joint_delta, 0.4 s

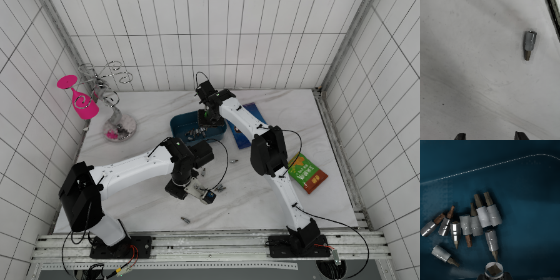R joints 33 142 136 -62 -1 30, 471 11 79, 29 21 -93, 9 -98 -19, 10. L joints -54 91 72 -74 0 65, 154 90 117, -2 4 -100, -87 49 4, 33. Camera -175 -3 909, 57 0 -82, 0 -100 -1

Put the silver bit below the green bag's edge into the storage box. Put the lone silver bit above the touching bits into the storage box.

R510582539581507348514 L376471337609501395500
